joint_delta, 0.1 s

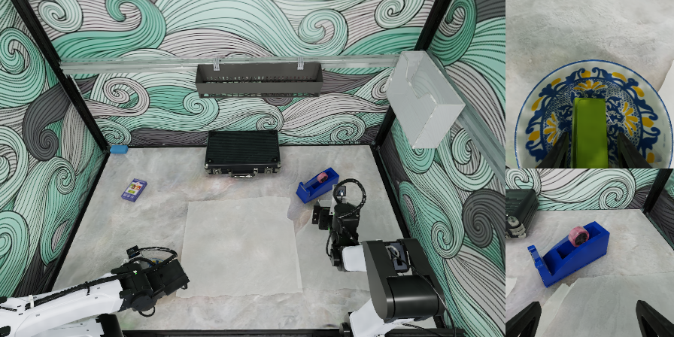R joints 3 90 22 43 8 1, 386 -311 93, 91 -10 -41, -9 -100 4, 93. L joints -56 62 29 -54 -31 -84, 151 235 62, 44 25 -86, 49 -87 -1, 47. Camera -131 -61 896, 65 1 -76, 0 -100 -1

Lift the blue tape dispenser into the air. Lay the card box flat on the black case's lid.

L498492514478478493501
